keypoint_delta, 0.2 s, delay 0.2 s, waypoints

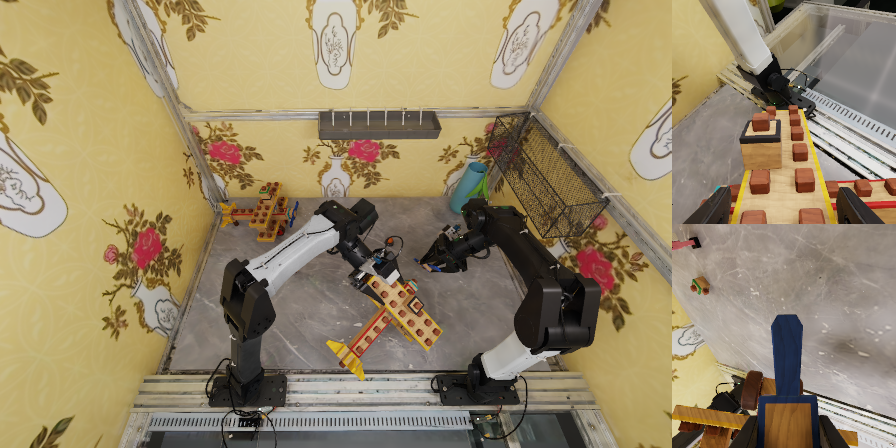R 253 687 426, -65 76 1, 71 61 -35, 31. L 118 603 305, 66 51 -55, -72 24 -64, 62. Camera 882, -1 76 65, 100 2 0

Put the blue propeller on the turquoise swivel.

R490492488506504467460466484 L500500500529490526471510474
